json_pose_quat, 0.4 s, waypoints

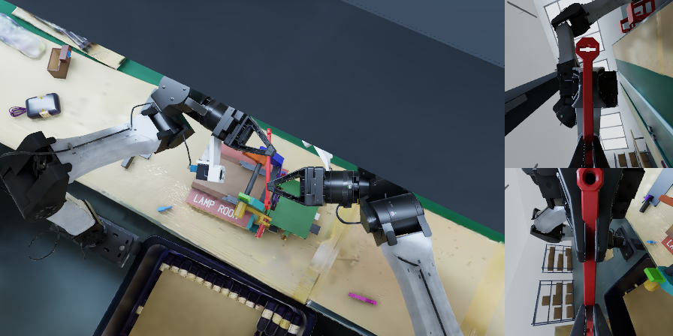R 234 17 331, -38 89 -23, 27 -13 -95, 8. L 286 55 341, -16 -98 9, 27 -13 -95, 8. Camera 64 -26 1053, 24 12 -96, 45 -89 0
{"right": {"position": [0.234, 0.017, 0.331], "rotation": [0.616, -0.750, -0.232, 0.064], "gripper": 0.008}, "left": {"position": [0.286, 0.055, 0.341], "rotation": [0.049, 0.149, 0.658, -0.737], "gripper": 0.008}}

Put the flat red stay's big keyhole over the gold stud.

{"right": {"position": [0.235, 0.013, 0.333], "rotation": [0.617, -0.749, -0.233, 0.063], "gripper": 0.026}, "left": {"rotation": [0.050, 0.150, 0.657, -0.737], "gripper": 0.000}}
